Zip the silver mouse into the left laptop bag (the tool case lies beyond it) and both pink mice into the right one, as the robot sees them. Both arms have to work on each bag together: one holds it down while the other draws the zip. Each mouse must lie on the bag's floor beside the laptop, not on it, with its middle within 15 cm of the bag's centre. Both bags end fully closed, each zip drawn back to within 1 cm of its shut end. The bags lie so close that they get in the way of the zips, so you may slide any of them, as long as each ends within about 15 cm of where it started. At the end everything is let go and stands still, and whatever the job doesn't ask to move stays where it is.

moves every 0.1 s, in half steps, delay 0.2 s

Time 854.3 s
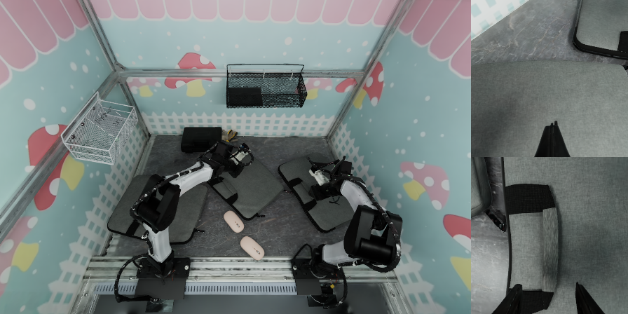C551 R598705363483591539593502536047 L513691389559566546561500421000

R487548536
R489546530
R493546522
R496540515
R499534512
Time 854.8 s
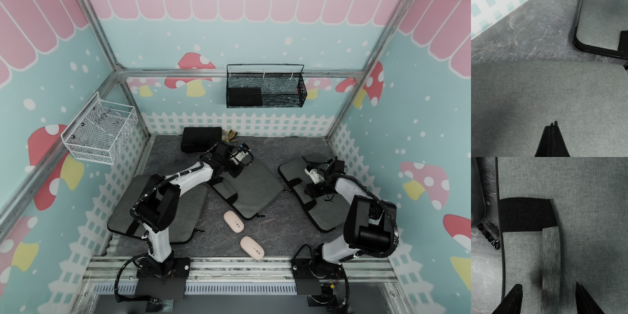C551 R595712369482590539593502538047 L513691389559566546561500421000

R501526506
R500520500
R501516496
R498516493
R499516492497500498460
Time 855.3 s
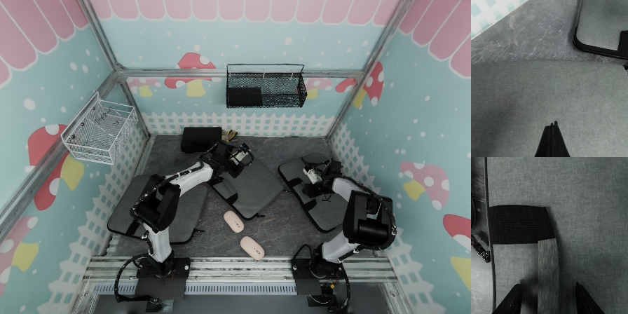C551 R595715372482589541593501537047 L513691389559566546561500421000

R497516490497500498460
R499514492497500498472
R501512493497498498485
R501510493496498499486
R501510493496498499486
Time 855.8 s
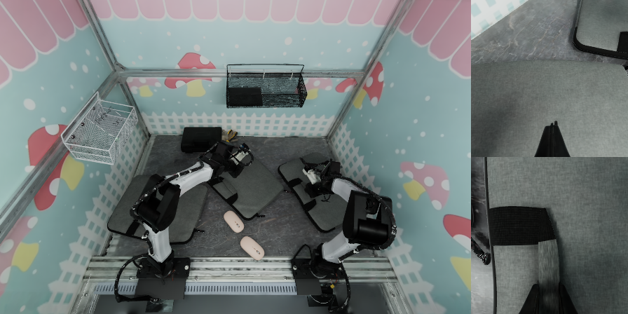C551 R595716372483589541593501537014 L513691389559566546561500421000

R501508493
R501508493
R501508493
R501508493
R501508493
R501506493
R501506493
R501506493
R501506493
R501506493
R501506493
R501506493
R500500490498500499490
R501494488500502500490
R502496481
R502494471
R501494466499504502490
R502494461
R505494464497506500490
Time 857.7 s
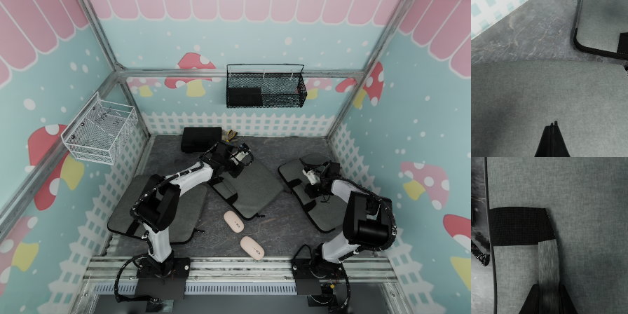C551 R595716371483589542593500536015 L513691389559566546561500421000

R507496465496508502490
R507494472496506502490
R504494478496506502490
R505494481496506502490
R505494481496506502490
